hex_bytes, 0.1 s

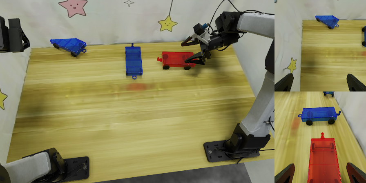R 241 539 469, -84 54 -3, -2 2 100, 92. L -296 317 279, -4 86 50, 99 -2 12, 92. Camera 631, 5 89 45, 100 -6 0

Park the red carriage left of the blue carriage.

7EB7FB80F8067FF81000E800800800800800800000
